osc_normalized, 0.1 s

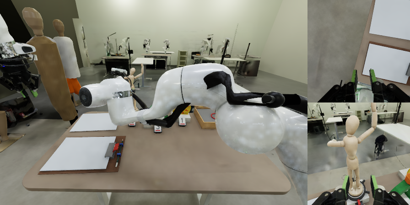R 614 159 270, 92 -25 -29, -27 -96 -1, 45. L 412 559 323, 17 6 -98, 32 -95 0, 26. Camera -87 5 555, 89 0 -46, 1 -100 1

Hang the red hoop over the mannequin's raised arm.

[-0.070, -0.153, 0.016, 0.035, 0.030, -0.052, 0.39, 0.000, 0.000, 0.000, 0.000, 0.000, 0.000, 0.35]
